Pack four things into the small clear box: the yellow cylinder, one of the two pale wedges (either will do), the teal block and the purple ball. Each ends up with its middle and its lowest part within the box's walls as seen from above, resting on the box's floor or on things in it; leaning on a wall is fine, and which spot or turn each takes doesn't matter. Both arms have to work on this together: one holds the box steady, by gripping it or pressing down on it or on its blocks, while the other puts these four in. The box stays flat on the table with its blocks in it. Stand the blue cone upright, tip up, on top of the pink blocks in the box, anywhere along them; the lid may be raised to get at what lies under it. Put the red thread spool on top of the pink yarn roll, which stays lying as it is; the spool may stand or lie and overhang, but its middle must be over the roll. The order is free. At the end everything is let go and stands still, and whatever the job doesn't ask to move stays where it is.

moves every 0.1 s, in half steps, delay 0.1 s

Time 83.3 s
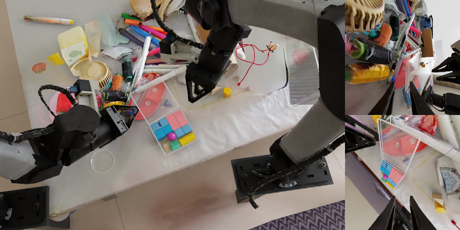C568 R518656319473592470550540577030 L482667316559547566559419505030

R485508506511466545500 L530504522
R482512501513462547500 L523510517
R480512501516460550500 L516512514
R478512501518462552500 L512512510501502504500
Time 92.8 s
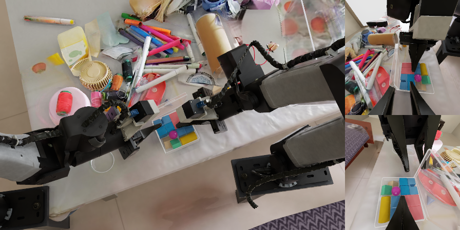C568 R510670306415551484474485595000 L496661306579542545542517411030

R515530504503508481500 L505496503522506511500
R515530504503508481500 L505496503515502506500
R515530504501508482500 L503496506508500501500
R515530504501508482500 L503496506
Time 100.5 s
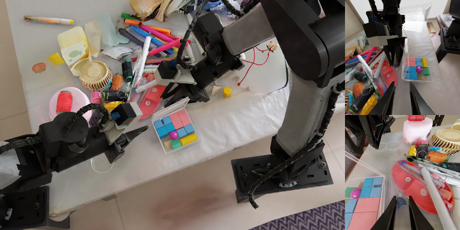C568 R502674323423557471472511595026 L488660304579540547546513412030

hold
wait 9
R502502500502500500495
R502502500502500500495
R502502500502500500495
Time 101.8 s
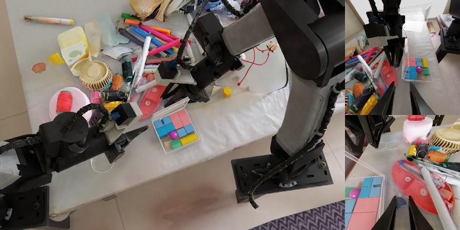C568 R502674324423557472472510596023 L488660304579540547546513412030

R504502497500500498495
R504502497500500498495
R504502497498500498495
R503502495498500498495
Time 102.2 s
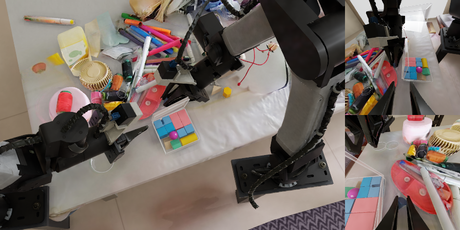C568 R502674324423557472472509596018 L488660304579540547546513412030

R503502495498500498495
R503502495498500498495
R503502495498500498508
R513484504
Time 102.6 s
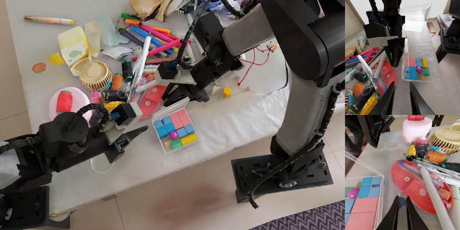C568 R502674324423557472472509596016 L488660304579540547546513412030

R522468511
R533450517505494493500
R535432533515488492500
R534420535527476490500
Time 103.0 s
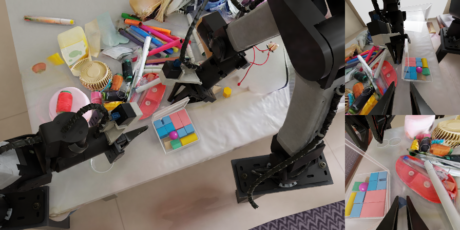C568 R507673323427562470473514595016 L488660304579540547546513412030

R534422525532468487500
R540434508532464483500
R540444500531462481500
R540450496533462481500
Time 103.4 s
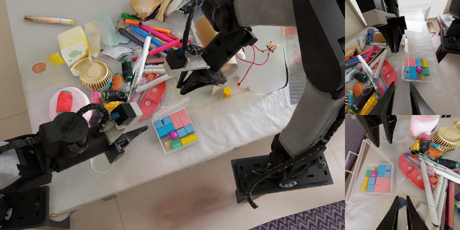C568 R512664327437571470463506593016 L488660304579540547546513412030

R536452496537462480500
R531456493538462482500
R525460492540462482500
R521464493540462484500
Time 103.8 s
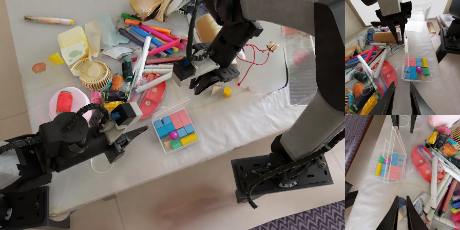C568 R520658325455585472446499584016 L488660304579540547546513412030

R519468493540462486500
R517474491540462486500
R516480485538462486500
R513488482538462484500
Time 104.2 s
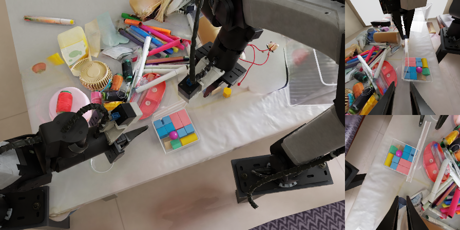C568 R524655322471594481430492571016 L488659304579540547546513412030

R509490482538462486500
R506490485539464488500
R502492488539464488500
R495492493541464490500
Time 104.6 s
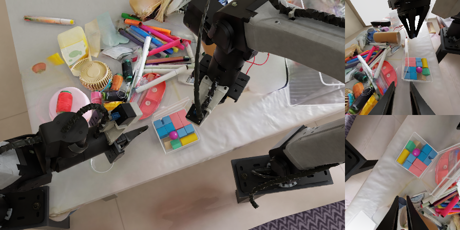C568 R527654316485599493416491554016 L488659304579540547546513412030

R491494493541464492500
R484496498542466494500
R478496501542468496500
R470498503544468497500
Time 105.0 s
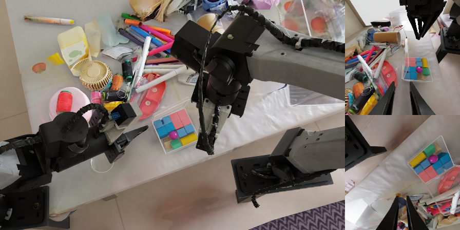C568 R528654311496600508406493532016 L488659304579540547546513412030

R466498503544470499500
R460498506543472502500
R455498509543474503500
R447500510543474505500
